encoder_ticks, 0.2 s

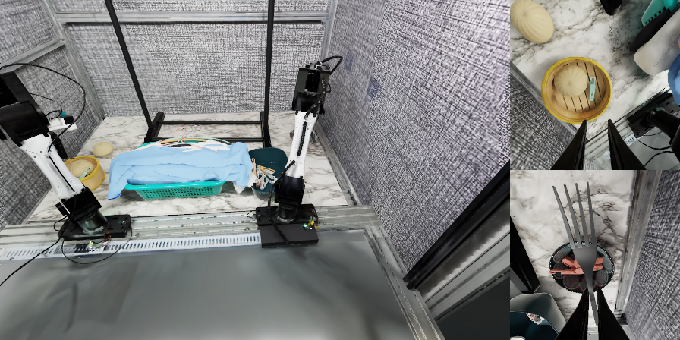R joints -22 129 117 -77 1 -20, 413 -468 107, 2 0 -100, -4 -100 0, 10. L joints 45 89 74 -79 15 79, 207 449 157, 12 -25 -96, -56 -82 14, 26. Camera -496 -160 669, 75 -6 -66, -8 -100 0
1797,3519,3382,1176,2054,1822,10,2560,3064,2888,1145,2222,2942,26

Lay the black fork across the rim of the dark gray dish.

1811,3564,3408,1175,2054,1838,0,2560,3064,2888,1145,2222,2942,26
